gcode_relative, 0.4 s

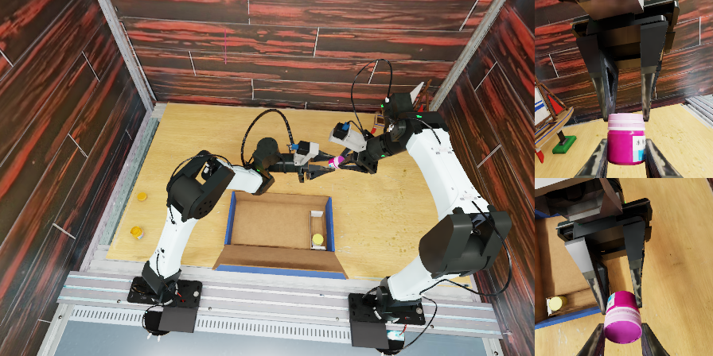R 331 -165 246, 19 58 -80, 97 -22 7, 31. L 337 -136 221, -5 -99 15, -98 2 -21, 31. Camera -159 16 883, 55 3 -84, 7 -100 1

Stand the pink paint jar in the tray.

T1 G91 G1 X0.4 Y-0.2 Z0.3 A0.4 B1.2 C-2.2 S19.0
T2 G91 G1 X-0.7 Y0.8 Z-1.9 A0.6 B0.1 C-0.1 S19.1
